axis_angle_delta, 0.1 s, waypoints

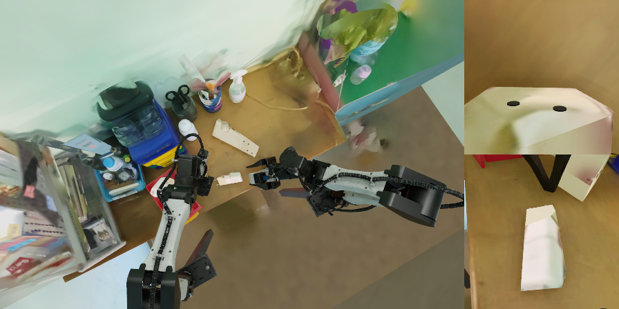R 206 -65 52, 34 79 -51, 94 -30 16, 56. L 293 103 21, 18 -20 -96, -75 -66 -1, 73. Camera 189 23 928, 13 -7 -99, -48 -88 0

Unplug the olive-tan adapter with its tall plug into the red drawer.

right position: 0.0 0.0 0.1; rotation: 0.74 -0.54 0.40 0.6; gripper: 5.6
left position: 1.1 -1.0 1.4; rotation: -0.78 -0.60 -0.18 5.9; gripper: 7.4
